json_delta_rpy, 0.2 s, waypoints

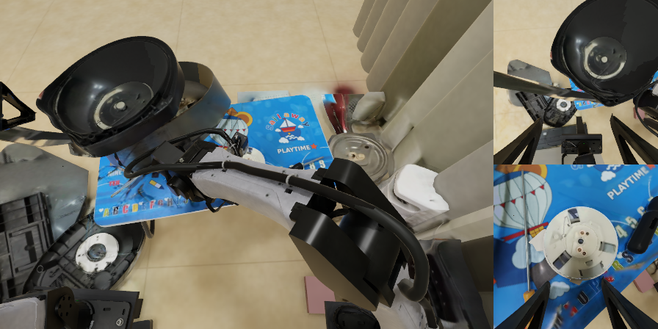R 312 22 24, 46 -24 -85, -45 -89 1, 69. L 277 354 304, 48 -1 -88, 1 -100 1, 92. Camera 60 -29 587, 47 2 -88, 4 -100 0

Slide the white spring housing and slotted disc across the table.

{"right": {"position": {"x": 30.1, "y": -24.5, "z": -1.0}, "rotation": {"roll": -0.2, "pitch": 0.0, "yaw": -2.6}}, "left": {"position": {"x": 0.1, "y": 0.0, "z": 0.2}, "rotation": {"roll": 0.0, "pitch": -0.1, "yaw": 0.0}}}
